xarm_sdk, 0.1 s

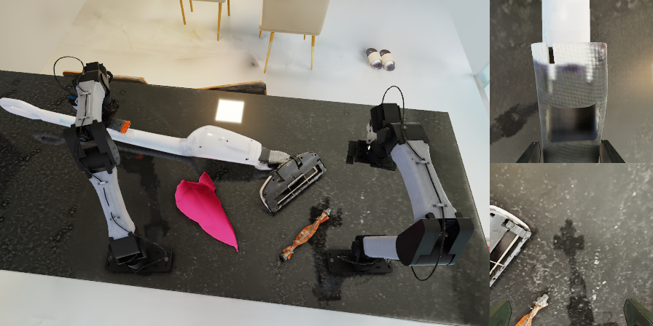R 264 -352 202, 28 -6 -96, -18 -98 1, 92. L 476 528 110, 12 29 -95, 98 -21 6, 48. Camera -198 28 989, 50 -1 -87, 0 -100 1
right.set_servo_cartesian([264.4, -351.5, 202.0, 179.2, -16.5, -10.2])
right.set_gripper_position(844)
left.set_servo_cartesian([475.8, 527.8, 110.4, 176.6, -17.8, 79.1])
left.set_gripper_position(444)

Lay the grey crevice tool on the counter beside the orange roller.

right.set_servo_cartesian([264.2, -351.5, 202.0, 179.2, -16.5, -10.1])
right.set_gripper_position(850)
left.set_servo_cartesian([473.0, 523.3, 122.0, 176.0, -16.3, 79.1])
left.set_gripper_position(341)
